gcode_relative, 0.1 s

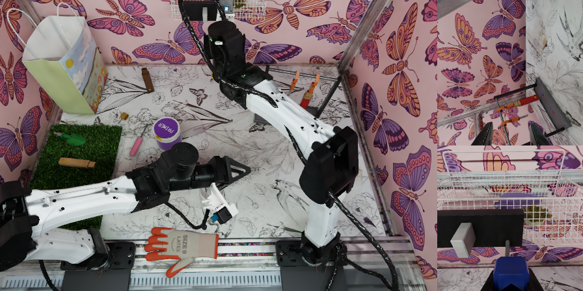R 521 -52 366, 99 -1 -15, -1 -100 0, 26. L 167 -96 225, 20 -93 -30, 9 32 -94, 34. Camera -93 -21 849, 47 -2 -88, -2 -100 2

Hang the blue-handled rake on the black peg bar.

T1 G91 G1 X-0.3 Y-0.5 Z0.1 A0.0 B0.0 C0.0 S0.0
T2 G91 G1 X0.0 Y0.0 Z0.0 A0.0 B0.0 C0.0 S34.8
